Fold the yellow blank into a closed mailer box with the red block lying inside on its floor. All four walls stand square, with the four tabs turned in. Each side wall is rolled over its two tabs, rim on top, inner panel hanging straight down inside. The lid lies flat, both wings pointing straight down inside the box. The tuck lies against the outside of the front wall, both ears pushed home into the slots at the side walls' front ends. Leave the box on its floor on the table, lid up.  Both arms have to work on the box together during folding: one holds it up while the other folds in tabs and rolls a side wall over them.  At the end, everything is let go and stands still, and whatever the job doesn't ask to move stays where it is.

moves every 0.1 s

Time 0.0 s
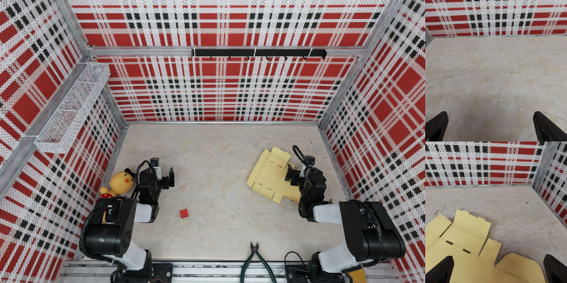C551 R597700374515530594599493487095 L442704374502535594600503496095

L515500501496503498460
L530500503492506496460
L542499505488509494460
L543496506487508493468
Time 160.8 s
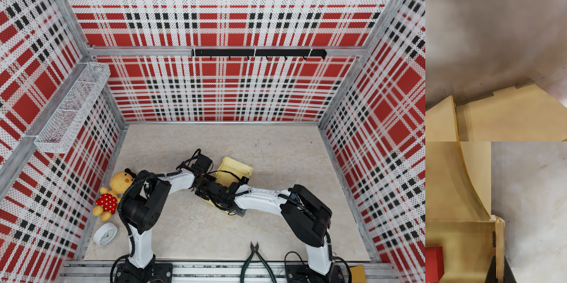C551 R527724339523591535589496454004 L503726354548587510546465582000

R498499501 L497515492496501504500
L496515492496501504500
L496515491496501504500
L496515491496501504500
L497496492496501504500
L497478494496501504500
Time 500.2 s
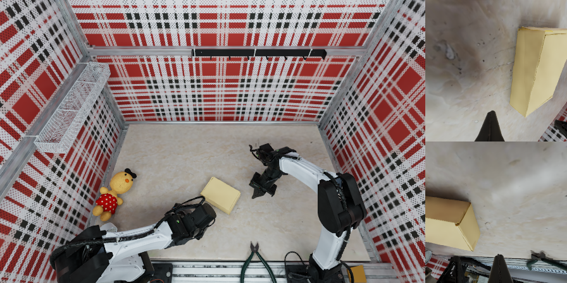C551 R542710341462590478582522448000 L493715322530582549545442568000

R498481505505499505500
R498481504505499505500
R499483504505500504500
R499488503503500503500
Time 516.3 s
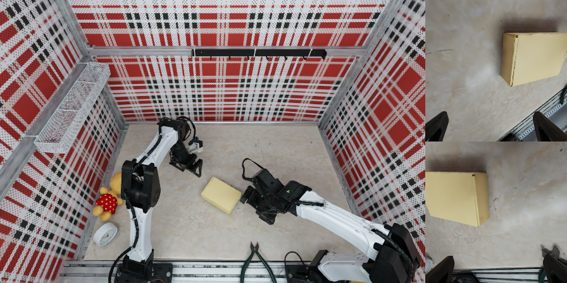C551 R536698325468593520579537451094 L477698364531593478577462449095

hold
hold
hold
hold
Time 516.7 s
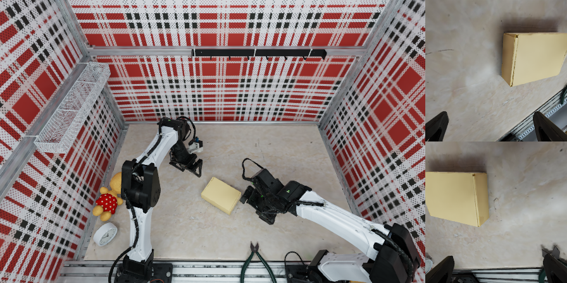C551 R536698325468593520579537451094 L477698364531593478577462449095

hold
hold
hold
hold
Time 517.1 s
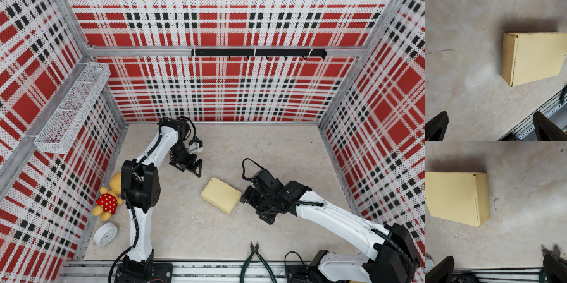C551 R536698325468593520579538451094 L477698364531593478577462449095

done
